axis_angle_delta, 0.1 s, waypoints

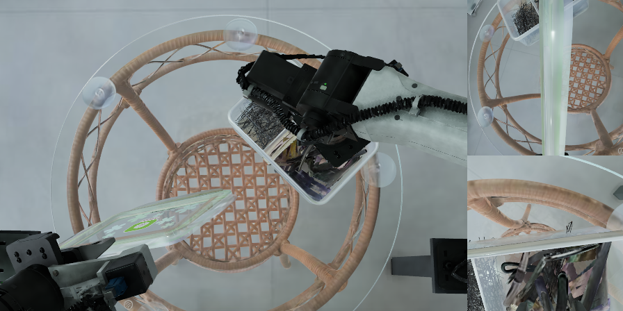R 189 -136 81, 15 -17 -98, -78 -62 -1, 29. L 7 135 250, 47 -46 -76, -88 -34 -33, 11. Camera -8 -6 854, 20 1 -98, 2 -100 -1

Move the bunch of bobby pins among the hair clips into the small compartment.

right position: 0.2 -0.8 0.0; rotation: -0.76 -0.43 -0.49 3.1; gripper: 2.9
left position: 0.0 0.1 0.0; rotation: 0.17 -0.92 0.36 0.5; gripper: 0.0
